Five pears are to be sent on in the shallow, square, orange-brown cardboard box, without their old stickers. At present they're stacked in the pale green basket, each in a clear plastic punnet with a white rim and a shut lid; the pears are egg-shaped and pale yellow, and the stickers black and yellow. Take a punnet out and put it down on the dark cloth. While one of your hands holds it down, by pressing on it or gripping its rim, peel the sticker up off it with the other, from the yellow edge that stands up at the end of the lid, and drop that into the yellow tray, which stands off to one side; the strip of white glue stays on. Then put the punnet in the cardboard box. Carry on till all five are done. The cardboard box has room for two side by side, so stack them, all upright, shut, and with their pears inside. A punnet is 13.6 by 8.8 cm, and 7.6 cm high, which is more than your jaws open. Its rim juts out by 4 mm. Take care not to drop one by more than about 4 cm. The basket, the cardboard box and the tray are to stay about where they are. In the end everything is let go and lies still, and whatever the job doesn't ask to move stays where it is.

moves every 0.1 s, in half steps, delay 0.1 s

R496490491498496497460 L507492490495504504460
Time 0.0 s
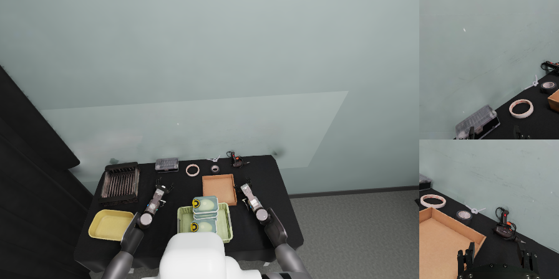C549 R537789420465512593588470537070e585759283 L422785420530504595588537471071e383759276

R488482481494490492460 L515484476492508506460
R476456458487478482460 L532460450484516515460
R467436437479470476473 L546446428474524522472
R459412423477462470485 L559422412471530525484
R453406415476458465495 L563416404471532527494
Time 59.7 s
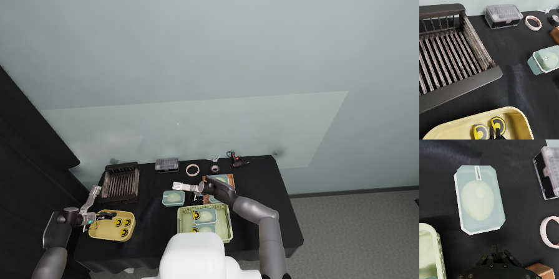C549 R455800405450580533518472594000e553731336 L358795375538579548589482459000e355713273

L628496566523556520500
L634500567522558519500
L635498568523558517500
L632498568523558520500
L634500567523558520500
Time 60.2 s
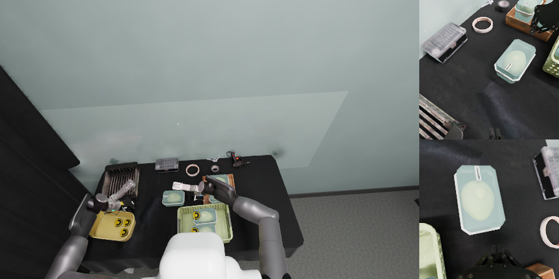C549 R455800405450580533518472594000e553731336 L386795390545579542561507421000e359722283

L618508563522554519500
L601522557519550518500
L567524539511534512500
L543518523508520507500
L513510510504508505500
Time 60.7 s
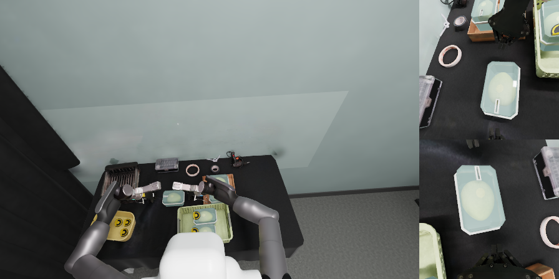C549 R455800405450580533518472594000e553731336 L411800404549580535521529406000e367730299

L505504504
hold
hold
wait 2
R498514501500498500500 L499514498
R498528501 L500528497
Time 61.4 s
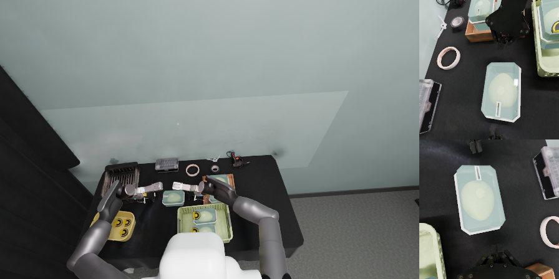C549 R455800406449579534517471594000e552732336 L411800405549580535520529406000e369731300

R496552498499498498500 L505550496
R492568496499496498500 L511566494499498498500
R484556495 L521556494
R476538495 L526538495
R471518495 L526516498
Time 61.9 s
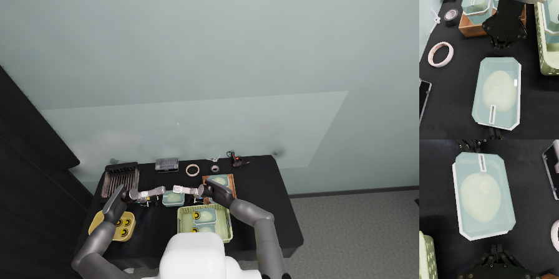C549 R452811406449580533515471594000e547735335 L414811404549579536521529407000e371734301

R476510495 L523508497
R482490493 L519488498
R487474492 L519472498
R492438496 L522438503
R499410498 L529410508
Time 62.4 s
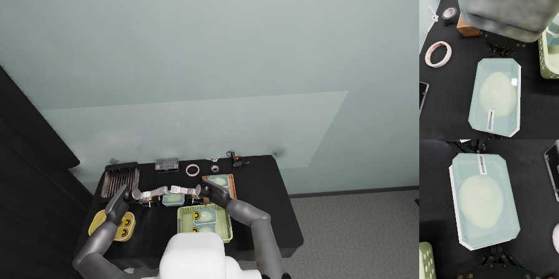C549 R451809406451581533516471594000e547733336 L416809403547581535522527406000e371733302

R527396512 L557394522
R550398520 L580394529
R585428533 L615422538503504498500
R602454538 L631450544
R614482541501498502500 L643478542e574522567
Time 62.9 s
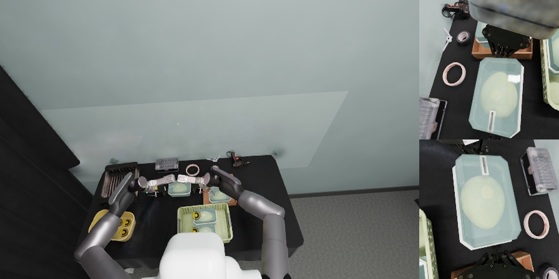C549 R469790413450580533516471594000e560724337 L434790411547581536522528407000e377730310

R614494541 L639488545e584522564
R617500542 L644492541501502494500
R615500543 L643492542
R614500541498498501500 L640494542
R614500541 L640494542
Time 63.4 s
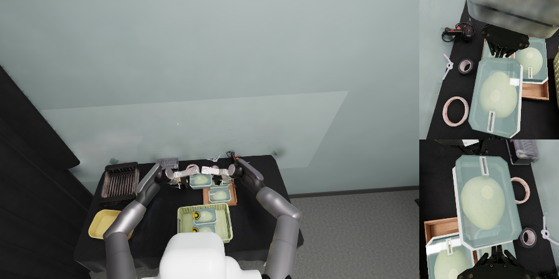C549 R497789423450580533515471594000e572720334 L462790422547581536523529407000e396733324

R599500538 L626492537
R585500533 L611492531
R554498522 L579492521
R530498513 L554492512502500499500
R502498503 L528494507
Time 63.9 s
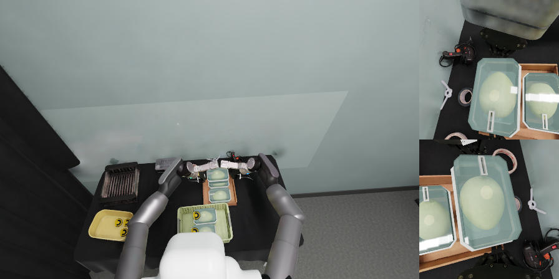C549 R522790432450580533515471594000e574719334 L487790430547580536523529407000e418729333

R492498499 L517494499
R485498497 L510494500
R485498497 L510494500
R485498497 L510492500
R488498497 L512492499
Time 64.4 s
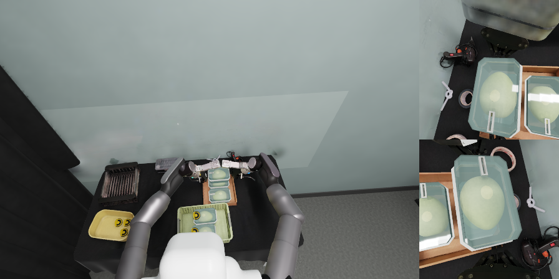C549 R522790432450580533515471594000e574719334 L487791430547581536523529407000e420729334

R489498496 L512494499
R489498496 L512494499
R489498496 L512494499
R489498496 L512494499
R489498496 L513494498
R489498496 L513494498
R489498496 L513494498
R490498497 L513492498
R490498497 L513492498
R489504498500496500500 L513500498
R490512500500494500500 L513506498500500497500
R490518497 L515514496
R490522497 L514520495
R500514497 L502510496
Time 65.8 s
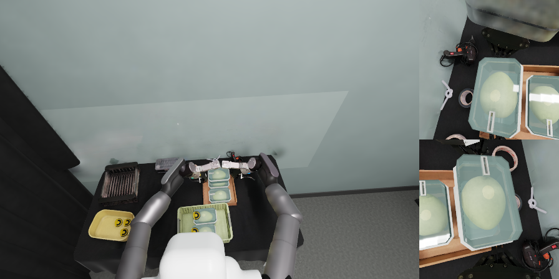C549 R522792433450580532513471595000e572719335 L487793431546580537524529407000e420730333

R510504497 L491500494
R522484499 L482478496
R531470501 L476464498
R523436497 L480432493
R510416487 L486412485
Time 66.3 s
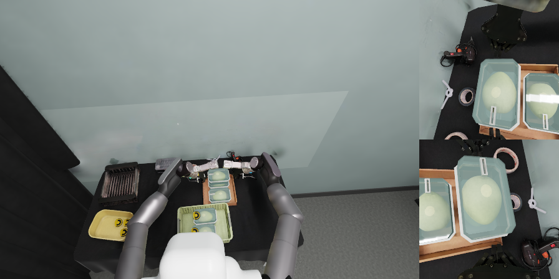C549 R524787431449580530512472595000e576717333 L484787428548580536523528407000e414730332

R495430454498498501526 L481428452499502498526
R486456422496496501526 L471456419496502498526
R482484393493496498519 L459488390493502500520
R475496378493494498500 L457500374493504500505
R472502368492494499500 L457504367492506499500
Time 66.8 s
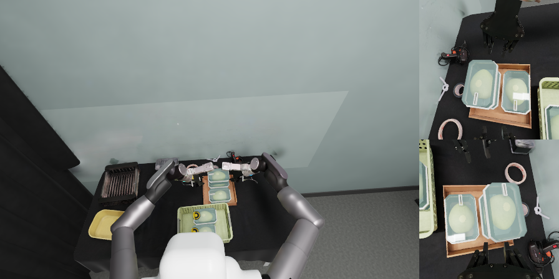C549 R519776414447581526509475596025e590712325 L479775410549581533522525406025e398730327

R475506368492494499500 L455506368492504499500
R474504369492494499500e546510445 L455504368493504500500
R472504371492494499500e538510448 L455504368493504500500e423500428
R470504372492494499500 L456504370493502500500
R472506371490494497500 L452504371493502500500
